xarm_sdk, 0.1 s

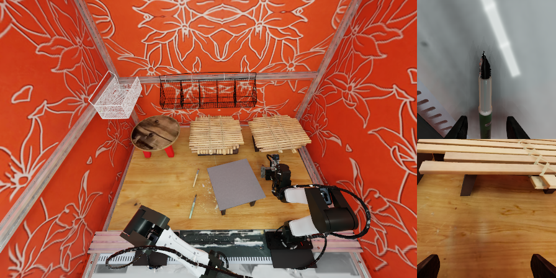R 356 -296 73, 89 -7 -46, -2 -99 11, 93. L -121 48 12, -1 -2 -100, -90 43 0, 40. Camera -159 35 909, 66 2 -75, 0 -100 -3
right.set_servo_cartesian([355.9, -296.3, 72.6, 166.5, -62.0, 10.5])
right.set_gripper_position(850)
left.set_servo_cartesian([-121.3, 47.8, 12.1, 179.9, -1.6, -115.3])
left.set_gripper_position(372)

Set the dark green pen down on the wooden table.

right.set_servo_cartesian([356.0, -296.3, 72.7, 166.5, -62.0, 10.5])
left.set_servo_cartesian([-121.4, 45.5, 7.2, 179.9, -1.6, -115.3])
left.set_gripper_position(0)
